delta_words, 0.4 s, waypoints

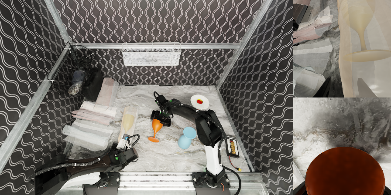R 78 858 463, -31 95 4, 92 31 -26, 95. L -178 851 308, -23 59 78, 86 49 -12, 42. Camera 908, 0 78 63, 100 0 0

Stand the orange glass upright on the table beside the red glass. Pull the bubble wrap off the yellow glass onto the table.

R right 1 down 4 near 1 tipright 1 open 1 L right 0 open 1
